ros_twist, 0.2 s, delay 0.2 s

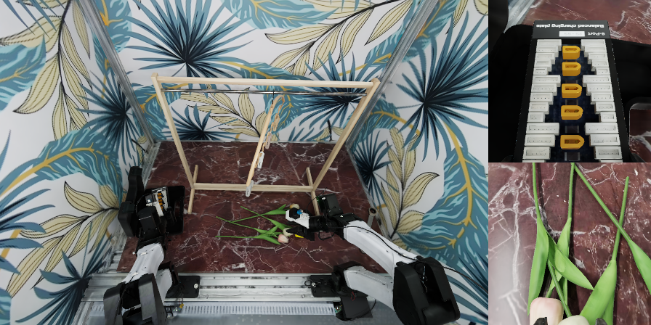R 194 -140 87, 14 74 -65, 98 -20 -1, 30. L 267 391 67, 77 25 -58, 32 -95 2, 68. Camera -106 59 879, 62 -2 -78, -1 -100 2

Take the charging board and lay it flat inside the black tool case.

right_twist: {linear: {x: 0.000, y: 0.000, z: 0.000}, angular: {x: 0.00, y: 0.00, z: 0.00}}
right_gripper: {position: 0.030}
left_twist: {linear: {x: -0.013, y: 0.029, z: -0.072}, angular: {x: 0.00, y: 0.09, z: -0.01}}
left_gripper: {position: 0.057}
